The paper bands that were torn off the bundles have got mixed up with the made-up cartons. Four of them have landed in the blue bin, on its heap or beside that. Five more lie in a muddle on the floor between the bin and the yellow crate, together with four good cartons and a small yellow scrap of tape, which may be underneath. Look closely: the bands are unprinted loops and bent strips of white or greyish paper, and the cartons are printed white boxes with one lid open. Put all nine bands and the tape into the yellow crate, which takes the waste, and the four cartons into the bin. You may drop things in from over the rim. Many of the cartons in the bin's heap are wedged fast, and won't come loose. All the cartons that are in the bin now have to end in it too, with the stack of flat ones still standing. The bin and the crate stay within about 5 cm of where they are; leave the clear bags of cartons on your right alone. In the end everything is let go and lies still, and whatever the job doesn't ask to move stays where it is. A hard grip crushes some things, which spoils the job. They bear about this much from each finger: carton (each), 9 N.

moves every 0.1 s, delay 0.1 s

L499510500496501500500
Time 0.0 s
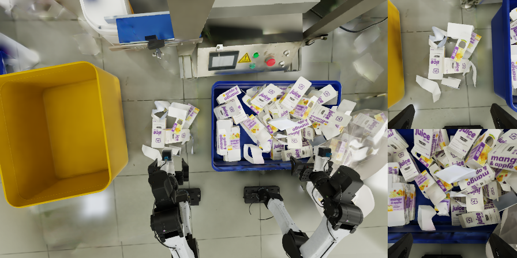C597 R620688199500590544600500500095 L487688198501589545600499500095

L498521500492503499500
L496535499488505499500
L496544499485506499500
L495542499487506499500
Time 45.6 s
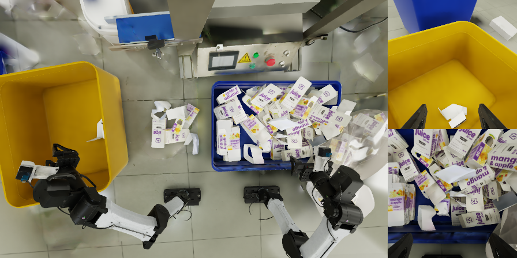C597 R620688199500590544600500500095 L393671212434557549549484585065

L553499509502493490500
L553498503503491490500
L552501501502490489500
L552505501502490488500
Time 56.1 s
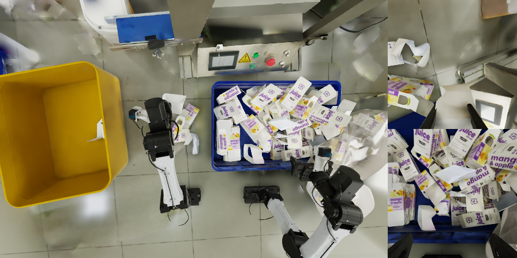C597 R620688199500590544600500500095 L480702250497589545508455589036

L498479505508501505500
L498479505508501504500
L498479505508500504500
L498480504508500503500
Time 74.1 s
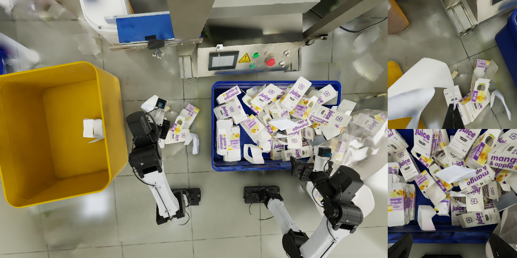C597 R620688199500590544600500500095 L478695241513588545594503465001

L499506501
L499507501
L499506501
L500506500
L500504500
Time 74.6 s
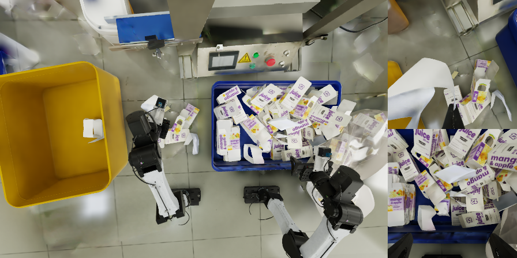C597 R620688199500590544600500500095 L478696241514589544594503465001

hold
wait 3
L495489498503497501500
L489479496506495503500
L480463493511490506500
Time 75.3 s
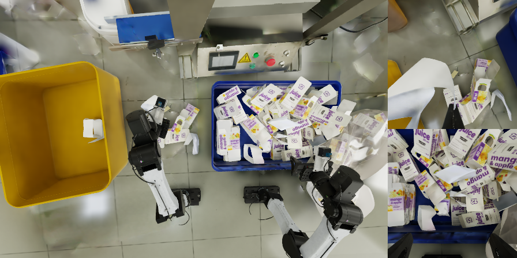C597 R620688199500590544600500500095 L477697241513589544594503466001

L474447490516486508500
L469434486520484510500
L467427483522483512500
L461431481521481512500
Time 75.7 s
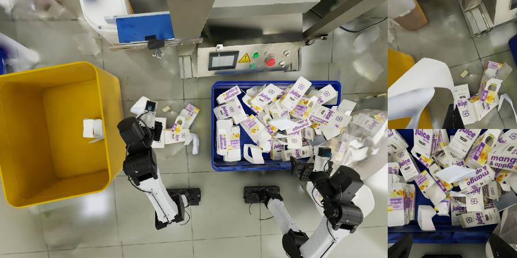C597 R620688199500590544600500500095 L467686239500584554597513481001

L456438480519480512500
L454451480515481511500
L455460481512482510500
L459464481511484509500
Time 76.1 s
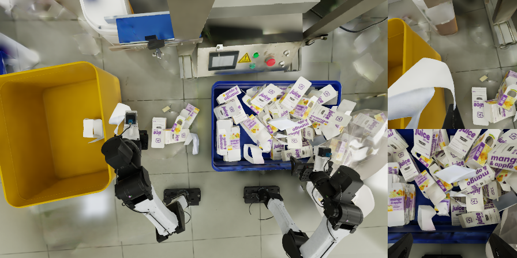C597 R620688199500590544600500500095 L452676233481577561597523501001

L461468480510485508500
L461471479509486508500
L461473479509486508500
L461478479508487507500
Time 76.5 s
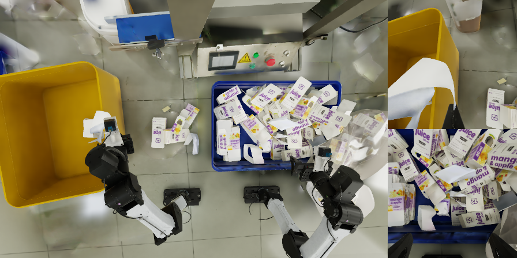C597 R620688199500590544600500500095 L437674228468574560595527516001

L462482479507488507500
L462485479506488506500
L462486480506488506500
L462487481506488506500
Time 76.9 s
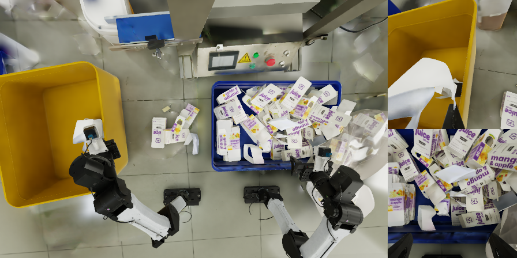C597 R620688199500590544600500500095 L424674222459571556591530529001

L461491483505489506500
L461494484505489505500
L463495487504490505500
L466499491504491504500
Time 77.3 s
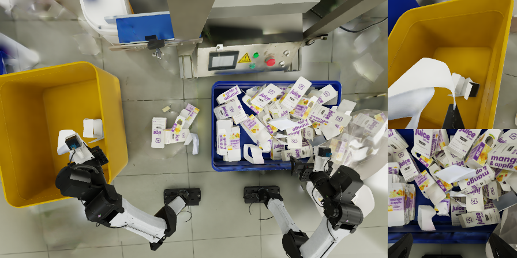C597 R620688199500590544600500500095 L412673215450568553586532540001

L471500494503492503500
L479497497503494503500
L483495497503495503500
L486491498504495503500
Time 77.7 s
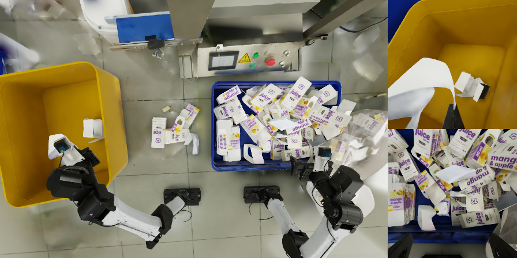C597 R620688199500590544600500500095 L404677213447569550583532545001

L486488497505495504500
L487487497505496504500
L487487498504496504500
L488489498504496504500
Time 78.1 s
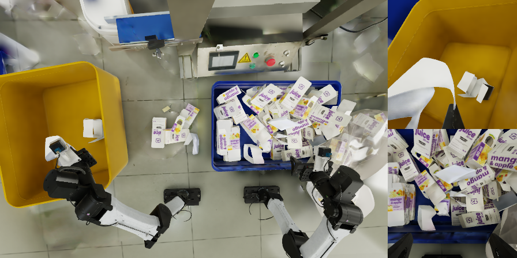C597 R620688199500590544600500500095 L401677212445568548582533548001

L488490499504496503500
L491490498504497503500
L493490500503497503540
L495489501503498503540
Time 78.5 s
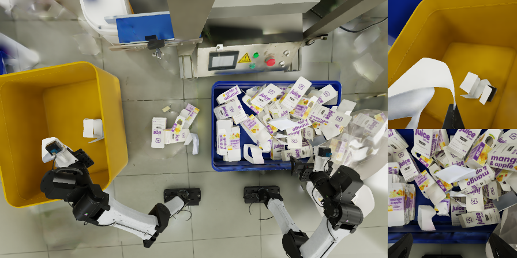C597 R620688199500590544600500500095 L399677211444568547581533549015

L496488502503498503535
L497488502504499503511
L498489501503499503505
L499490501503499502500
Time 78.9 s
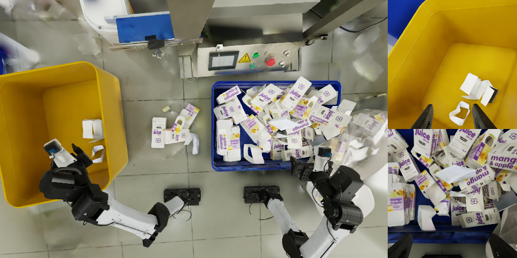C597 R620688199500590544600500500095 L398676212443567548580533550050

L500491501502499502500
L500493500
L500496500
hold
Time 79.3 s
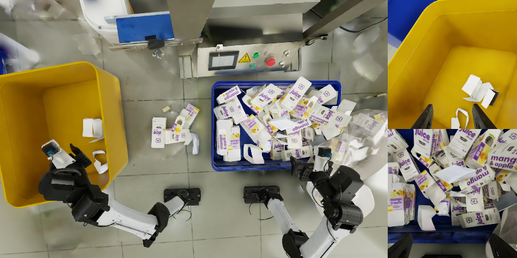C597 R620688199500590544600500500095 L398675212441565548579533552050

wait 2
L516500498500502497500
L530501496500503494500
L543501492500504491500
L553498490500505489500
L558498491500506488500
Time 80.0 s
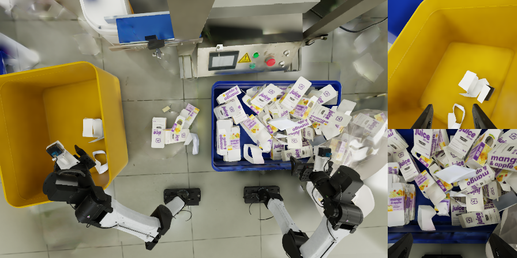C597 R620688199500590544600500500095 L405675209445568548581530551050

L547502492500505489500
L547508492498505488500
L548511492498505486500
L555512491497505485500
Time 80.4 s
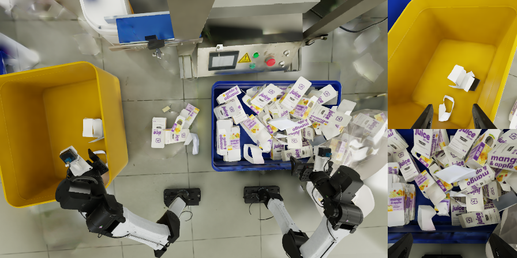C597 R620688199500590544600500500095 L417673207452572550584523548050

L548509492498505487500
L549507490498505487500
L550508489498505486500
L556511489498505485500
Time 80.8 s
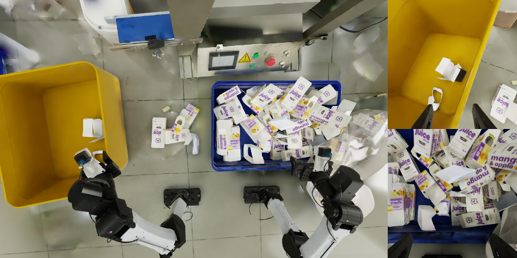C597 R620688199500590544600500500095 L429673205460576551588516545050

L548511490498505487500
L548512489498505486494
L548514488498505486494
L554518488497505484500
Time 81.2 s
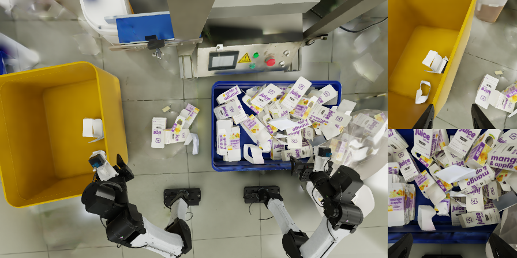C597 R620688199500590544600500500095 L441675203469579552591508542044

L547515489498505486500
L546516488498505486500
L546521488498505485500
L551526487497506484500
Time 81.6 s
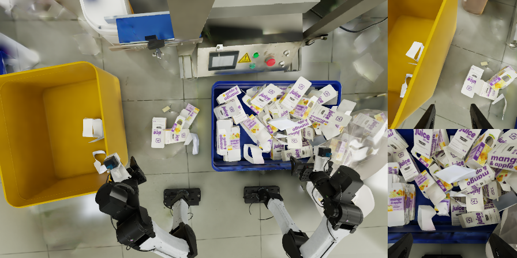C597 R620688199500590544600500500095 L453678200479583552592499538044

L543521489498505486500
L541522489498505486500
L541525489498505486500
L545531488498505485500
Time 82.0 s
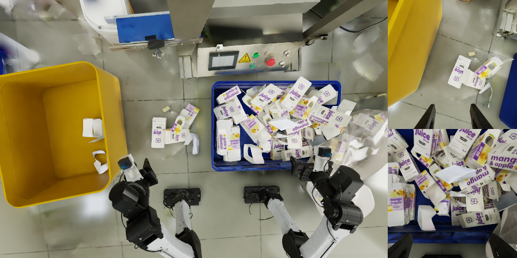C597 R620688199500590544600500500095 L464685197491586551593489535044

L536524491499504488500
L533523492501504488500
L532527493501505488500
L536534492500506486500
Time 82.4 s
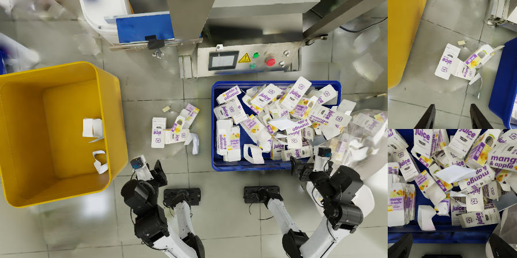C597 R620688199500590544600500500095 L473693193501587550593481532044

L531527494500505488500
L530525495501505489494
L531528494501505488494
L536535491501506487500
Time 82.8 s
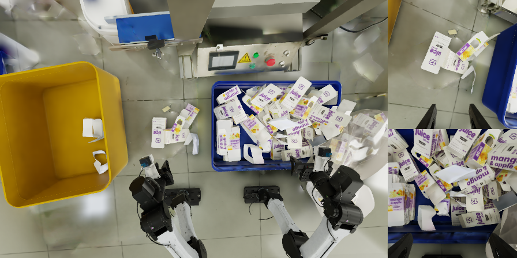C597 R620688199500590544600500500095 L481703191511587549592472529039

L530527493501505488500
L530526494501505489500
L530527496501504489500
L535535493500505488500
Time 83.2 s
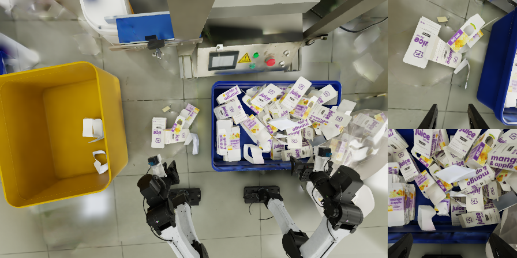C597 R620688199500590544600500500095 L488712189520586548590464526039

L529527493500504489500
L528527496501504489500
L527526499501504489500
L529529499500505488500
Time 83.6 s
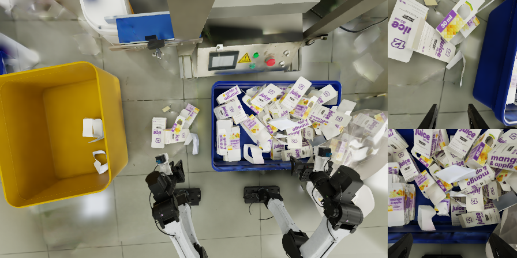C597 R620688199500590544600500500095 L496722187528584546587457523039

L526525499500504488500
L520517500501503491500
L518514501501503491500
L516511501501503492500
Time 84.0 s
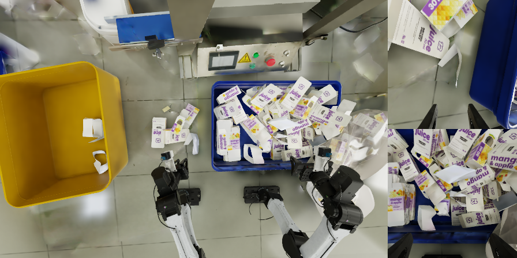C597 R620688199500590544600500500095 L501729187535582546585452522039

L516512500500503492500
L515512499499503492500
L515512498498504492500
L514513498498504492500
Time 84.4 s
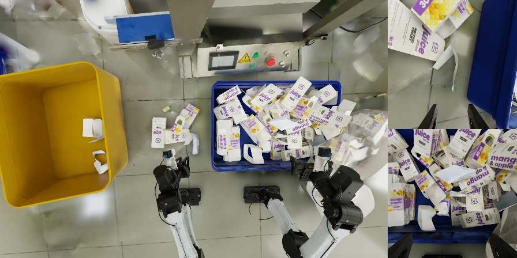C597 R620688199500590544600500500095 L503731189538580547583448520039

L514513497497504492500
L514512496497503493500
L513509495498503494500
L511507494498503494500
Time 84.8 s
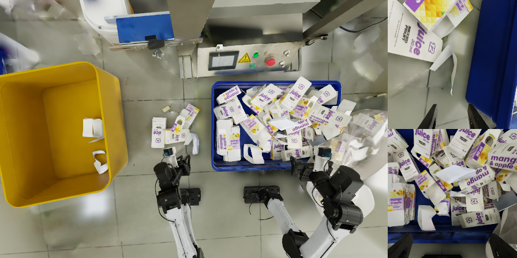C597 R620688199500590544600500500095 L504733190541579546582446519039

L510506493498502495500
L509506492497502495500
L509506492497502495500
L509506492497502496500
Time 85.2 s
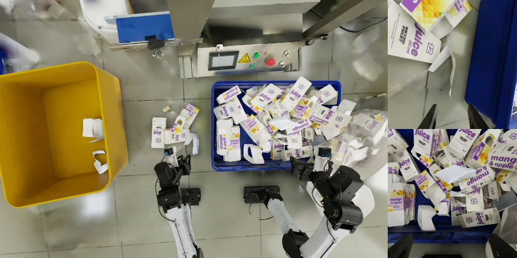C597 R620688199500590544600500500095 L505733190542578546581445519039

L508505492497502496500
L506504494498502497500
L504502496
L502501497
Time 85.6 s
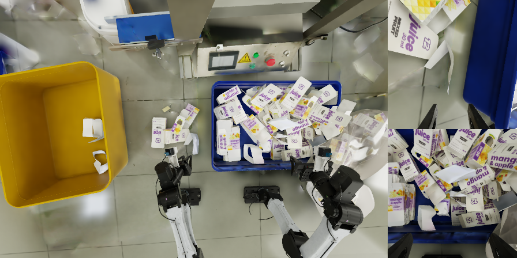C597 R620688199500590544600500500095 L506735189545577544579442519039

L501501498
hold
hold
hold
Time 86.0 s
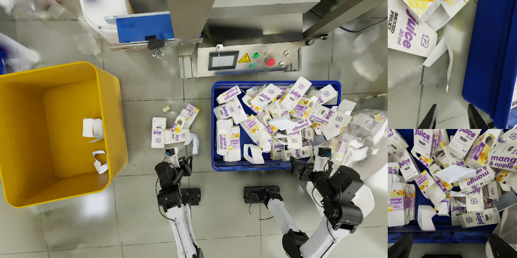C597 R620688199500590544600500500095 L507735188546577544579442519039

hold
L503508504501503503500
L507516509503507505500
L510523514505508507500
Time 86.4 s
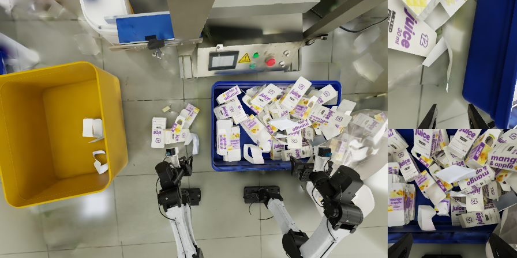C597 R620688199500590544600500500095 L509737188548577541580442516039

L507524519507508508500
L505521524508504508500
L503519527508501506500
L504519527507498505500
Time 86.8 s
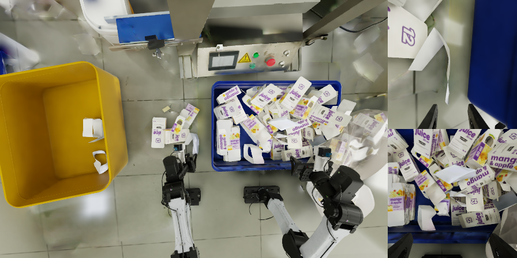C597 R620688199500590544600500500095 L514746190549579538583445507039

L503519527506496504500
L501514525505496503500
L498509523505495503500
L496502519505495503500
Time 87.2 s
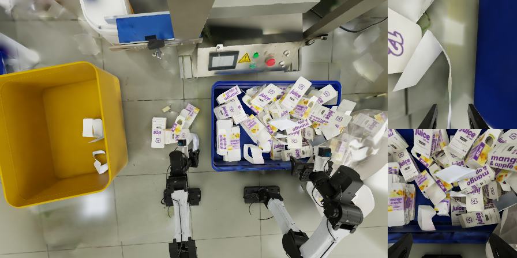C597 R620688199500590544600500500095 L516752194548579538584446506039

L496500514505496503500
L496499511504496502488
L496500509503496502488
L496500507502497502484
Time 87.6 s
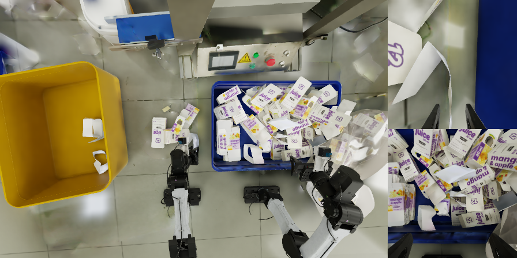C597 R620688199500590544600500500095 L517752196547578541584446505027

L496500507502497502490
L496500506501497502487
L496501506501497502492
L497501505501498501492
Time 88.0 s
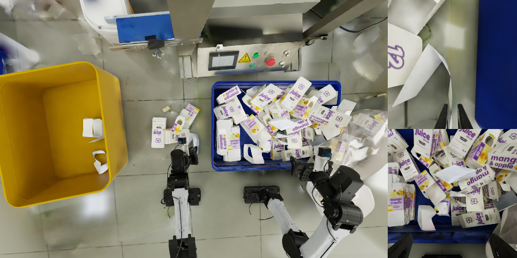C597 R620688199500590544600500500095 L516753197546578542584447506009

L497500504
L498500503
hold
L499487499
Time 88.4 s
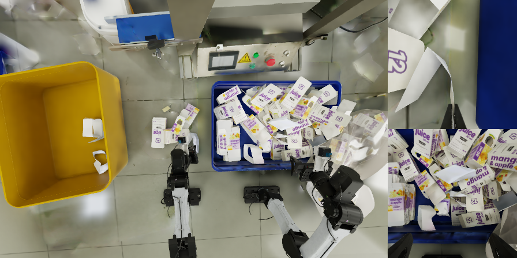C597 R620688199500590544600500500095 L516753198546578543585447506003

L500473497
L500456495499499500496
L500443496
L500437495500502504500
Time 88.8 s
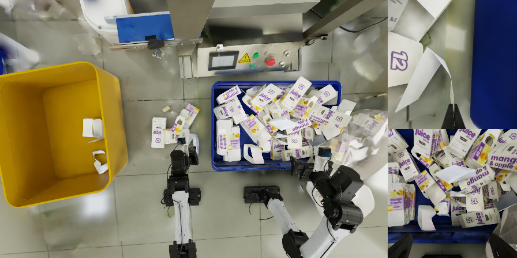C597 R620688199500590544600500500095 L516742199545577545585447506001

L501438491497504507500
L501436488496507512500
L500434486496509516500
L499433485496510518500
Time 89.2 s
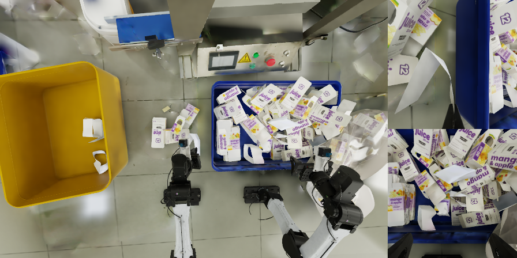C597 R620688199500590544600500500095 L516719201540579546589455500000

L497436484495510519500
L496449483493508517500
L495460482492507516500
L495480481492505511500
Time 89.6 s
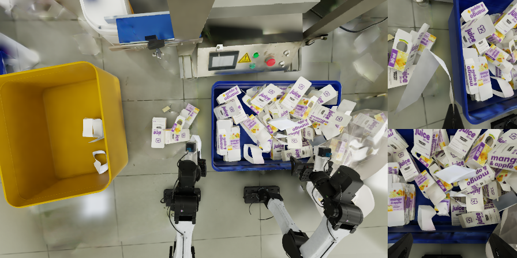C597 R620688199500590544600500500095 L517698201530584545595470492000

L495494483493503507500
L496503485495502504500
L498501490497502503500
L499499494499502502500
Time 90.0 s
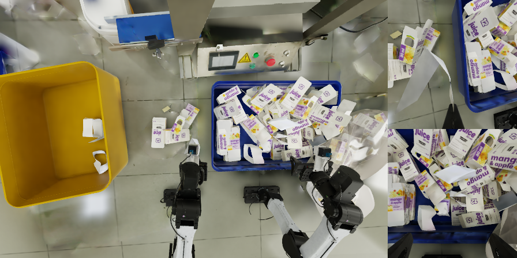C597 R620688199500590544600500500095 L515697199526588540596475493000

L500498495
L500497496
L501496498
L501495499
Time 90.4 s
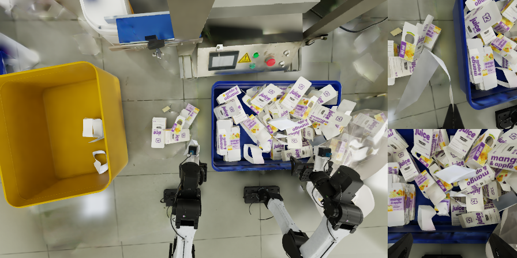C597 R620688199500590544600500500095 L515697197526589538597476491000

L501495500
L500497500
hold
hold
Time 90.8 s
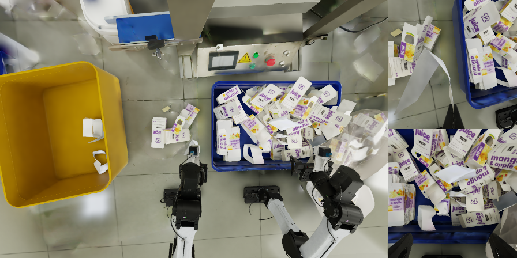C597 R620688199500590544600500500095 L515696197526589539597476491000

hold
hold
hold
hold
hold
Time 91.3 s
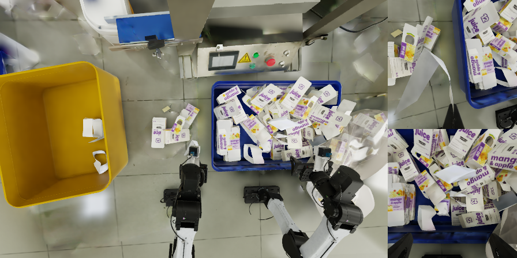C597 R620688199500590544600500500095 L515696197526588539597476491000

hold
R510495498502500499500 L487493502501496501500
R519490496504500498500 L475485503502492501500
R523487495506500497500 L465478504503489502500
R519484495507498497500 L461477504503488503500
R515482495507496497500 L462481502501489503500
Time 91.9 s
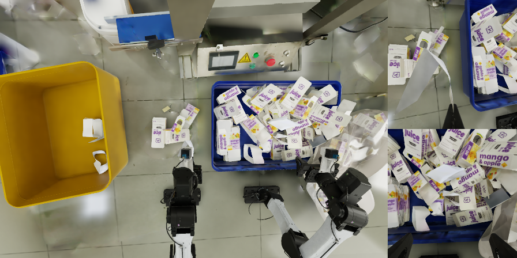C597 R628687197503589546600498496095 L506688199520586548597477500000

R509484497507496498500 L471490501499492503500
R509485497506496498500 L471491501498492502500
R510486496506496498500 L469489502498491502500
R514484496507497497500 L462484503500489503500
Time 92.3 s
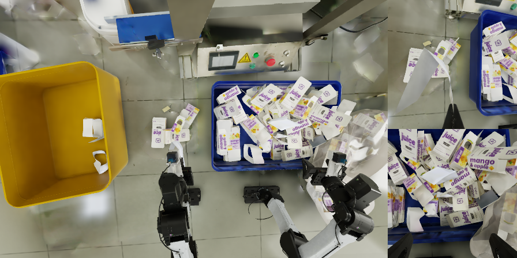C597 R633684196505587550600496497095 L496682200512585552597480510000

R510486497506497498500 L470488502500491502500
R508486497506496498500 L470490501499491502500
R510484497506496498500 L468489502499490502500
R513483496507497497500 L461486504500488502500
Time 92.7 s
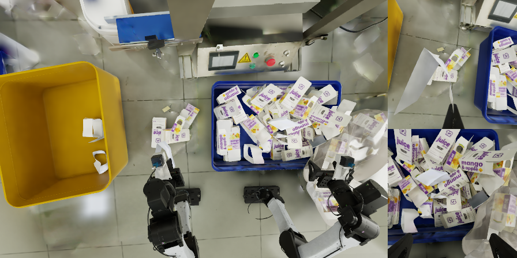C597 R638681195507584553600494496095 L485676201504583556596482520000

R509486498505497498500 L469491503499491501500
R508489498505496498500 L468493503499491501500
R510488498505496498500 L465494503500490501500
R514488498505497498500 L458492504501488502500
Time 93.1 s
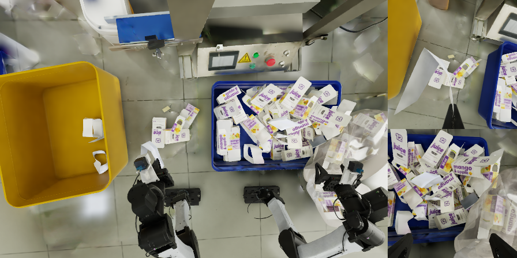C597 R642678193510582557599491495095 L475670202495581559594483531000

R510489500505496499500 L466495504500490501500
R509491500504496499500 L465497505500490501500
R510491500504496499500 L461499505501489501500
R513489499505497499500 L454499505501487502500
